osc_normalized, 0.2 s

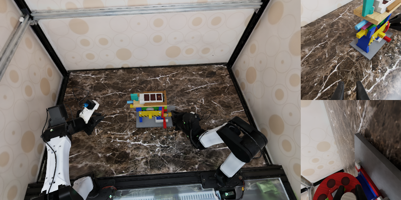R 345 -111 63, 84 36 -41, -46 7 -88, 15. L 278 253 201, 57 -63 -53, -74 -67 0, 19. Camera -113 46 927, 54 -4 -84, -7 -100 0

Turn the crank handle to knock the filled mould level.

[0.001, -0.015, 0.007, -0.010, -0.010, -0.019, 0.72, 0.000, 0.000, 0.000, 0.000, 0.000, 0.000, 0.60]
